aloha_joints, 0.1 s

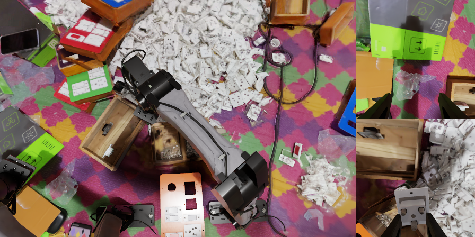R joints 37 116 109 -68 -6 -24, 344 94 151, 12 23 -97, 89 -46 0, 34. L joints 58 73 70 -62 0 -1, 150 448 202, 20 36 -91, 86 -51 0, 65. Camera 149 7 769, 25 -1 -97, -4 -100 0
[1.017, 1.276, 1.223, -1.081, 0.002, -0.020, 0.71, 0.652, 2.033, 1.904, -1.191, -0.098, -0.428, 0.37]

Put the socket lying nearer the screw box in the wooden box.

[1.017, 1.276, 1.223, -1.081, 0.002, -0.020, 0.70, 0.725, 2.121, 2.010, -1.211, -0.046, -0.314, 0.00]
